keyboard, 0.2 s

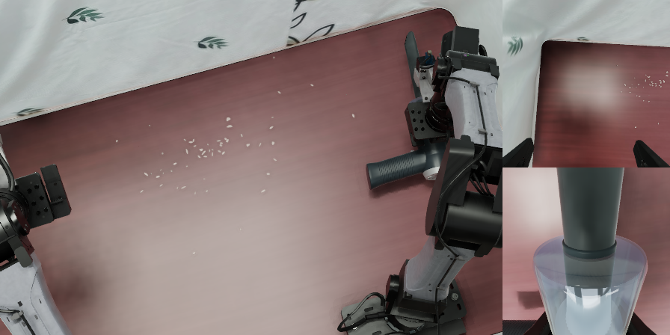R 309 1256 454, 0 100 -4, 99 1 14, 53. L -314 1001 280, -13 88 45, 95 -1 31, 95. Camera 1312, 0 95 30, 100 0 0

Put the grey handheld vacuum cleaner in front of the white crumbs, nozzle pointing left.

R> f1 x33
